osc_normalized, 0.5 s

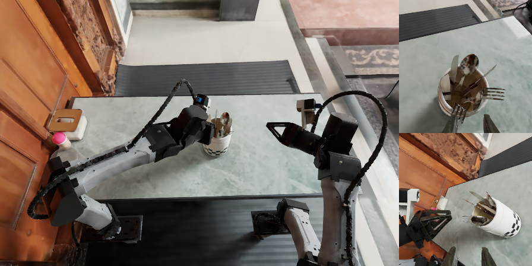R 231 -235 307, 69 65 -34, 26 -65 -72, 26. L 283 -46 243, 62 -52 -59, -48 -85 23, 28. Camera -132 10 892, 51 -3 -86, -4 -100 1

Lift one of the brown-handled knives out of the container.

[0.000, 0.000, 0.000, 0.000, 0.000, 0.000, 0.44, 0.075, -0.106, -0.021, 0.199, -0.136, -0.516, 0.40]
